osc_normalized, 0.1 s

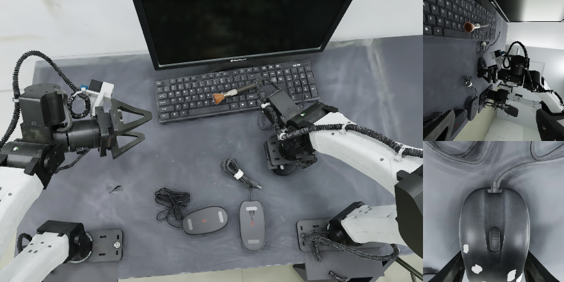R 187 -194 19, -1 0 -100, 10 -99 0, 62. L 225 129 191, 23 -91 -35, 11 -33 94, 92. Camera -16 -2 821, 31 -1 -95, -5 -100 0

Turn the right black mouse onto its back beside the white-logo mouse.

[0.005, 0.016, 0.098, 0.079, -0.048, -0.001, -0.03, 0.000, 0.000, 0.000, 0.000, 0.000, 0.000, -0.98]
